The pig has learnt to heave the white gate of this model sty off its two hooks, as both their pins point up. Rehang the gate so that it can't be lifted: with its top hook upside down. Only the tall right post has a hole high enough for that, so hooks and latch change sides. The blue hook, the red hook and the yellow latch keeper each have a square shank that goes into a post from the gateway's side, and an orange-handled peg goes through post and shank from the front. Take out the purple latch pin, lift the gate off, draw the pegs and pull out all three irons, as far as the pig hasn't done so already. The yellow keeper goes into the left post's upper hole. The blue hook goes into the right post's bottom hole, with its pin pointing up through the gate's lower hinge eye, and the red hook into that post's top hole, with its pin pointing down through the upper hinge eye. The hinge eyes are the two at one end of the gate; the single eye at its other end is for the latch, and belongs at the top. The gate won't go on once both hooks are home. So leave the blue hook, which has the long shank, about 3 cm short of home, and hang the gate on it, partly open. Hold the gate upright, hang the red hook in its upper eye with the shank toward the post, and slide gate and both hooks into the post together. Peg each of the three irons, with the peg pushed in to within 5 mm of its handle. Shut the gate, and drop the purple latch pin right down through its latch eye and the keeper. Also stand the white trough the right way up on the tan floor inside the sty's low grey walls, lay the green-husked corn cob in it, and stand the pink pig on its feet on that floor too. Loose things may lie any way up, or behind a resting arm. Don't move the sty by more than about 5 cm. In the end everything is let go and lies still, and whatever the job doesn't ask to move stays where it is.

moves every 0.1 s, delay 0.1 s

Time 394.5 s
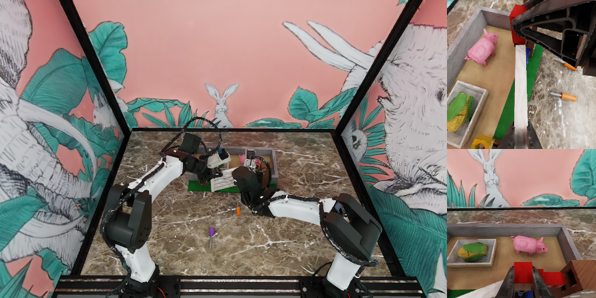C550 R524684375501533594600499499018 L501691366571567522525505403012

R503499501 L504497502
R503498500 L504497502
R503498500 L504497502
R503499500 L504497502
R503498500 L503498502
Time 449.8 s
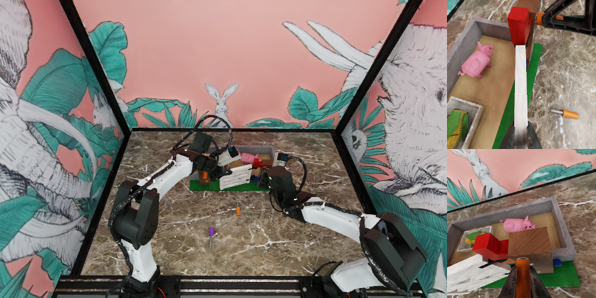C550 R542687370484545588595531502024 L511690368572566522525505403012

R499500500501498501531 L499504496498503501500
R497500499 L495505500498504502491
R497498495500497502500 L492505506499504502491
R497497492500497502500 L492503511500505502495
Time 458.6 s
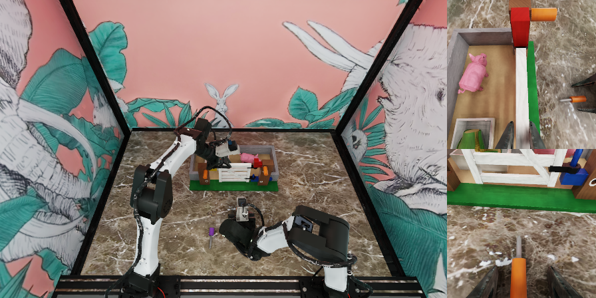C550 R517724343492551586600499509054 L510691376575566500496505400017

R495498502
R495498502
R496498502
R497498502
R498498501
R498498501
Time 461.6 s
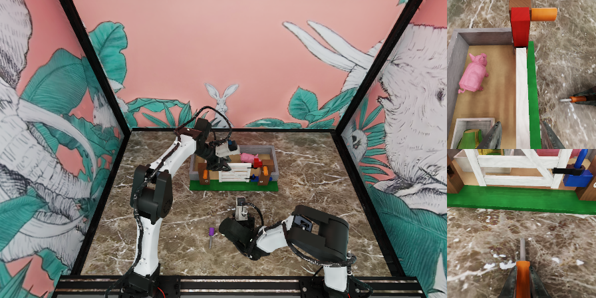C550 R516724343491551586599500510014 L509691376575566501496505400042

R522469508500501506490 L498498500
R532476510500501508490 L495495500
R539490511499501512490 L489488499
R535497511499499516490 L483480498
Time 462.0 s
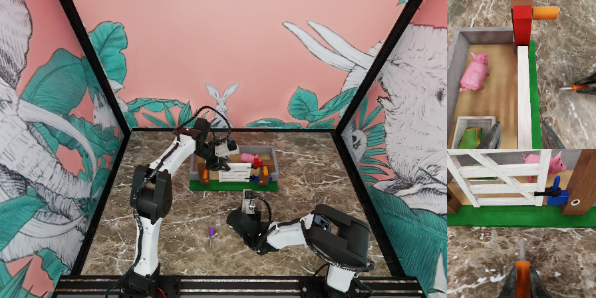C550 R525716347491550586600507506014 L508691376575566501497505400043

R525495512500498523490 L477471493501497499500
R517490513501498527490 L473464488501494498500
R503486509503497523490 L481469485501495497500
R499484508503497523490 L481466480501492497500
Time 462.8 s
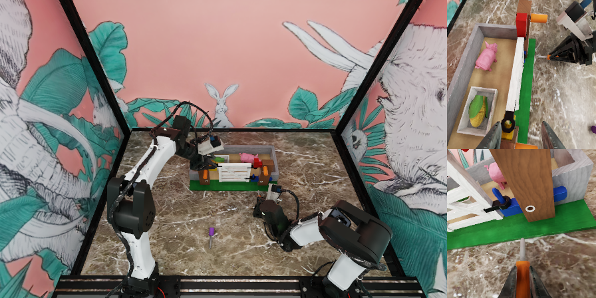C550 R539717355477547585592540502014 L493677370575564515514507401043

R504486506503498523490 L477479483503484495500
R503489504503498523490 L475485484504482495500
R500492501503498524490 L471492485504480495500
R499495499502498520490 L476498487503483497500
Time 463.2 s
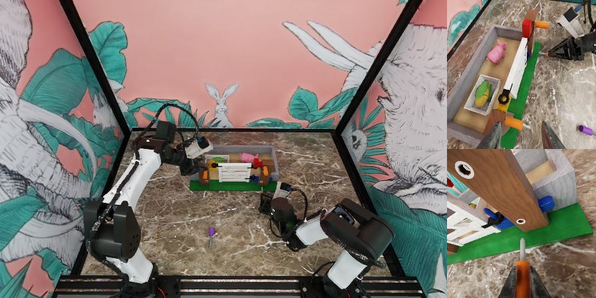C550 R542715357470541586582558501014 L484673362574561528531506405043

R497496499502498517490 L474497489505482497500
R494492501503498515490 L472498489506481497500
R495493501503498512490 L475502489504483497500
R497494502503499509490 L472500489505481497500
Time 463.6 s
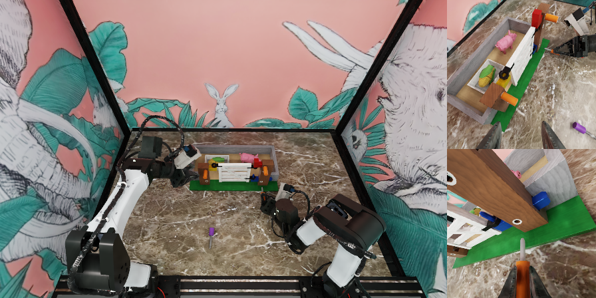C550 R542716358465537586574567501014 L476674356569558542548506412043

R498493502503499507490 L471500488506480497500
R498493502502499505490 L474502489504483497500
R498493501502499504490 L472500488505482497500
R498493500502499503490 L470501488506480497500
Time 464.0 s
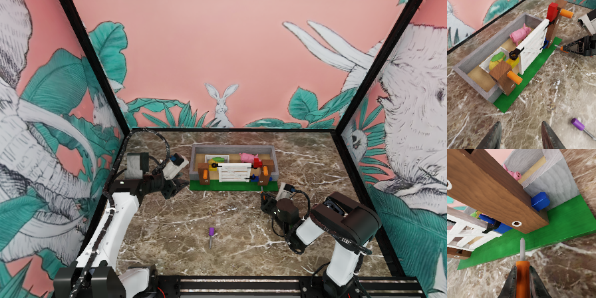C550 R542716359464536586572569501014 L468675351563555555562507422043

R498493500502499503490 L474504489504483498500
R498493500502499503490 L473503487504482497500
R498493500502499503490 L473502490504483497500
R498493500502499503490 L473506488503483497500
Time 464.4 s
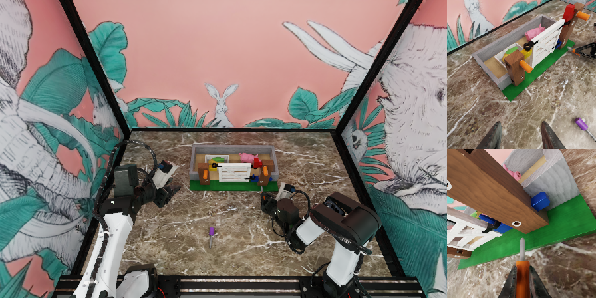C550 R542716359464536586572569502014 L459677345553551567576507435043

R498493500502499503490 L477504489504485498500
R498493500502500503490 L481503492503488498500
R498493500502500503490 L483504493503489499500
R499493500502500503490 L486504495502491499500
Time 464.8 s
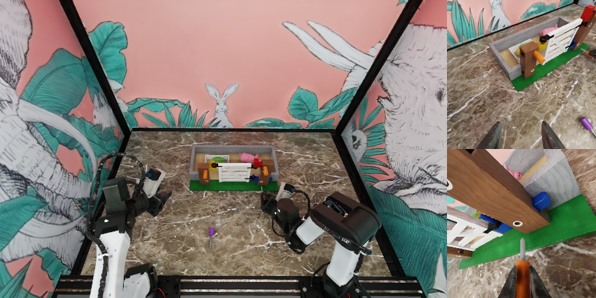C550 R542716359463536586572570502014 L453677342544549575584507446043

R499494500502500502490 L489505495502493499500
R499494500502500502490 L491504496501494499500
R499494500 L492504496501494499500
R499494500 L493504496501495499500
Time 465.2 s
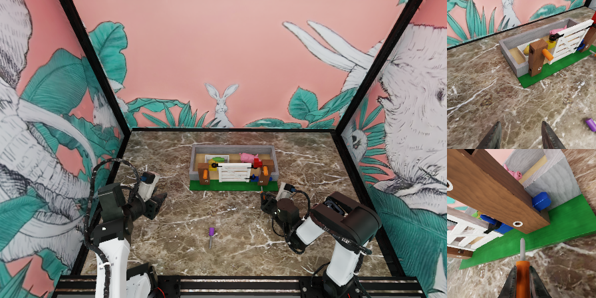C550 R542716359463536586571570502014 L449678340540547579587507452043

R499494500 L493505495501495499500
R499494500 L493506495500495498500
R499494500 L497505497500497498500
R499494500 L499505498
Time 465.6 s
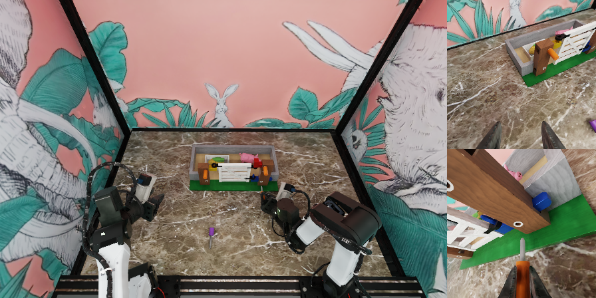C550 R542715359463535586571570502014 L447678339536546581590507457043

R499496499 L501504499
R500497499 L502504499
R500497499 L502504499
R501498499 L502504499
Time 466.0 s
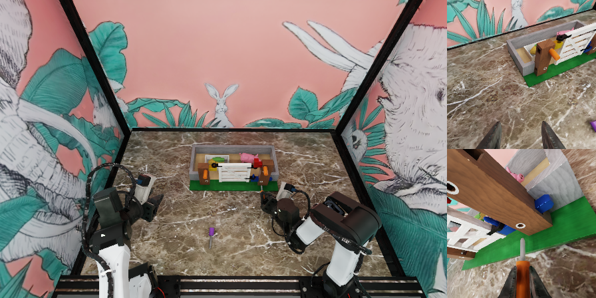C550 R542715359463534586570571503014 L447678339535546582590507457043

R500498499 L502504499
R500498499 L502504499
L502504499
R501498499 L502502499
R501498499
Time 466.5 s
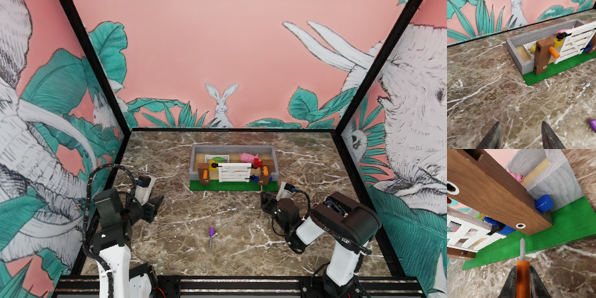C550 R542715359463534586570571503014 L447679339535547581590506457043

L501498501
L501498501
R501498499 L501498501
L501498501
L501498501
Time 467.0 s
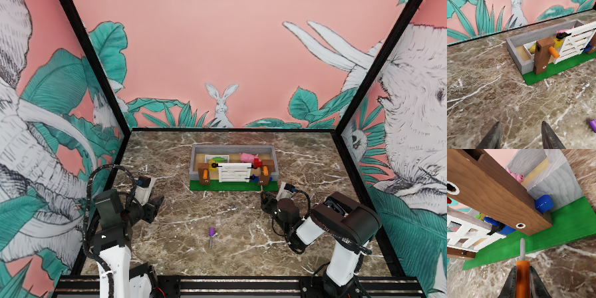C550 R542715359463534586570571503014 L447679338535546581590506457043

L501498501
L501498501
L501498501
L500498501
L500499501
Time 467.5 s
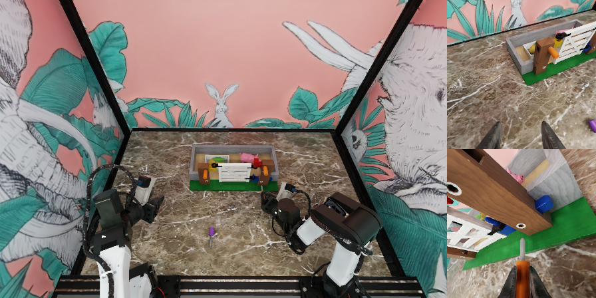C550 R542714359463534586570571503014 L447679338536546581590506457043

hold
hold
hold
hold
R500500503
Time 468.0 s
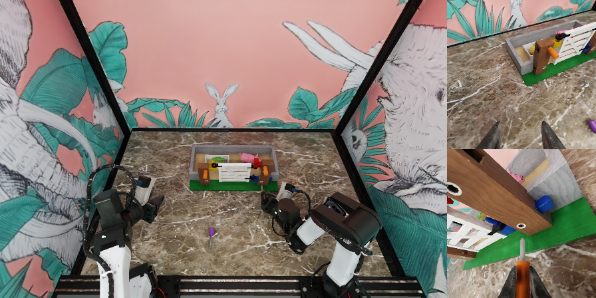C550 R542714359463534586570571503014 L447679339536546581590506457043

R500499506
R499499507
R499499509
R498498511
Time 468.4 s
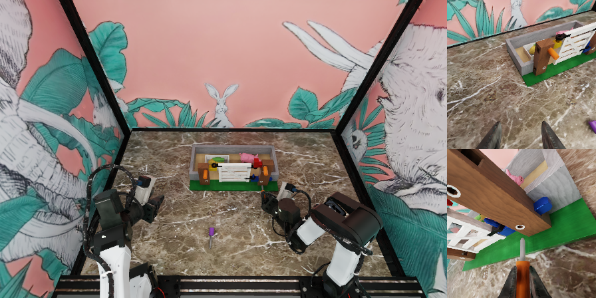C550 R543714360463533587570571502014 L447679339536545582590506457043

R497499510
R496501507
R496504504499498499490
R496505503499498498490
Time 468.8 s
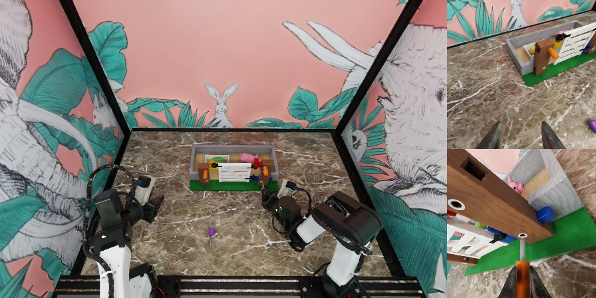C550 R543713362464532588569572503014 L447679339536545582590506457043

R497505503499498498490
R497505503
R497505503
R497505503
R497505503
R497505503
R498506501
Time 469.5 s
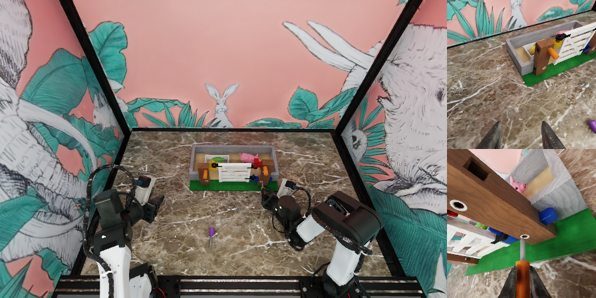C550 R542712362463531587569572504014 L447679339536545582590506457043

R500505499
R500505499
R501505499
R501505499
R501505499
R500505499
R500505499
R500505499
R501505499
R500505499
R500504499
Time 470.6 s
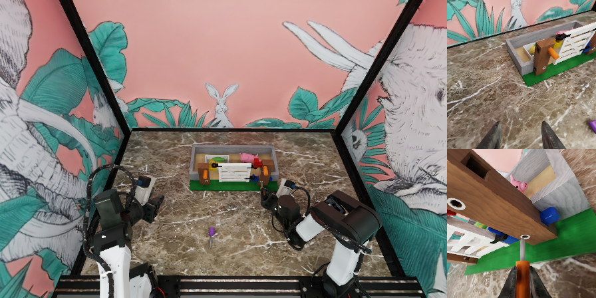C550 R542713362463532587570571504014 L447679339536545582590506457043

R500503499
R500503499
R500503499
R500503499
R500503499
R500503499
R500503499
R500503500
R500502500
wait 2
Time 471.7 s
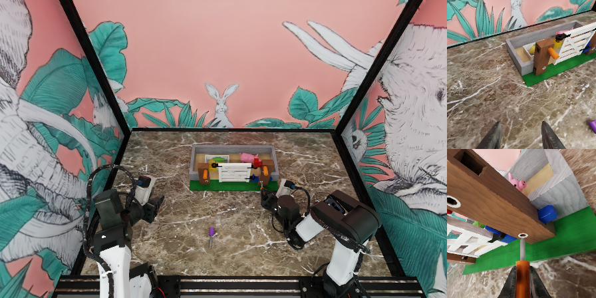C550 R542714362463533587570571503014 L447679339536545582590506457043

hold
hold
hold
R500499502
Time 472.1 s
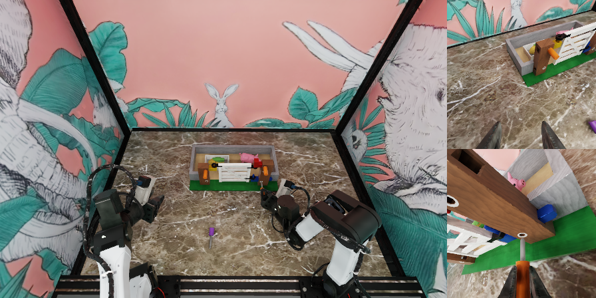C550 R542714362463533587570571503014 L447679339536545582590506457043

R500500503
R500500503
R500501503
R501501503
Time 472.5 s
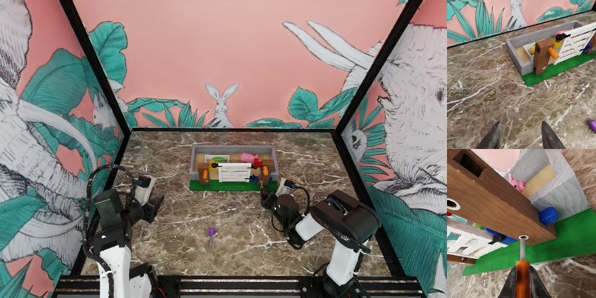C550 R542713363463533587570571504014 L447679339536545582590506457043

R501501503
R501501503
R500502503
R500501504
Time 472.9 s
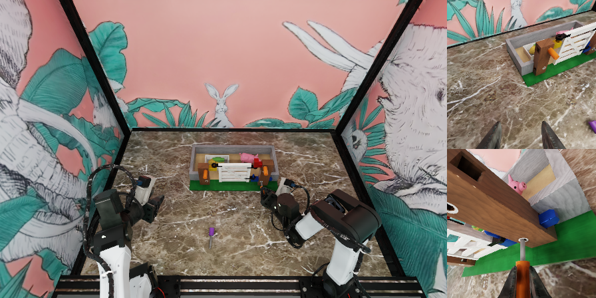C550 R542714364463533587570571503014 L447679339536545582590506457043

R500501505501501500490
R500501505
R500500506
R500499506502502500490
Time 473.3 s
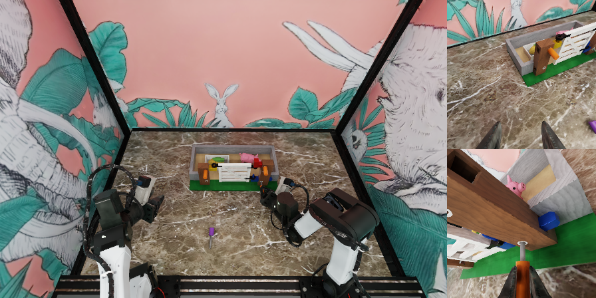C550 R542714365463533587571571503014 L447679339536545582590506457043

R500500506
R500500507
R500500507
R500499507
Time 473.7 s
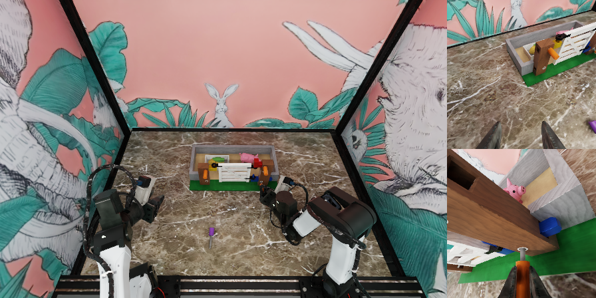C550 R542714368465532588571571503014 L447679339536545582590506457043

R500500507
R500500507
R500500507
R500500507
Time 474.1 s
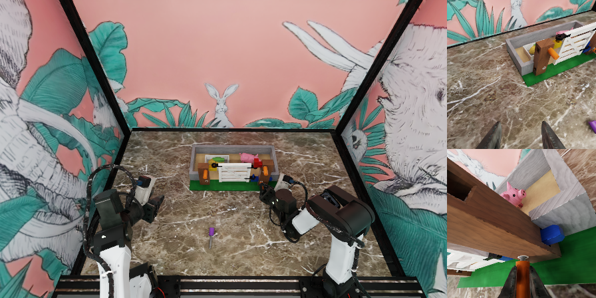C550 R542714370465532588571571503014 L447679339536545582590506457043

R500500505
R500500503
R500500502
R500500502
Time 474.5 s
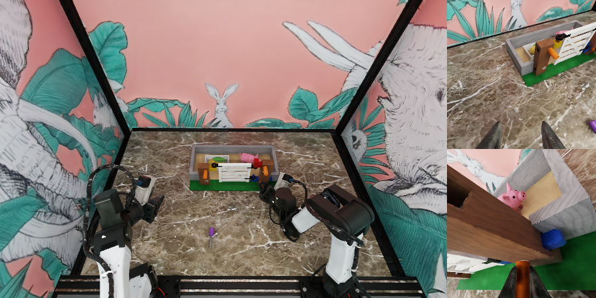C550 R542714371465532588571571503014 L447679339536545582590506457043

R500500500
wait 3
R500500500500500500534 L504502499497500501515
R500500500500500500534 L508505498495499502515
R500500500500500500526 L517513495488498504508
L522519493483495505500
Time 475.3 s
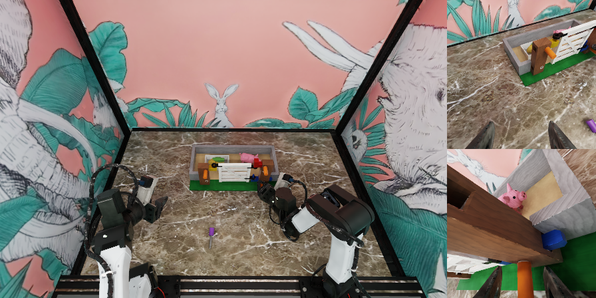C550 R542714371465532588571571503047 L451680338538548579589505454057

R502499496 L524523490478492508500
R503498492 L521523490477488510500
R507494483 L518522491476485512500
R511490474500499499500 L515521492477484513500
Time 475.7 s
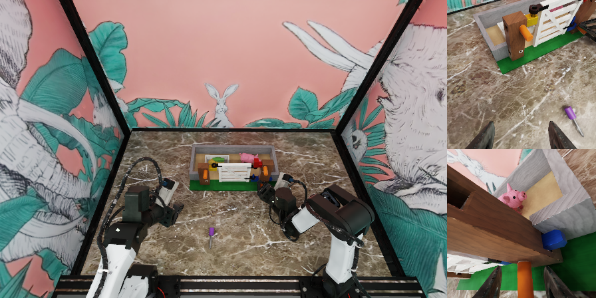C550 R542714370465533588571570502047 L466688333538568563586500449057

R516481470501497496500 L514521492478483514500
R519474471503495493500 L515520492479483514500
R522473472504491487500 L517518492480484514500
R526477472503488482500 L518518492480485514500
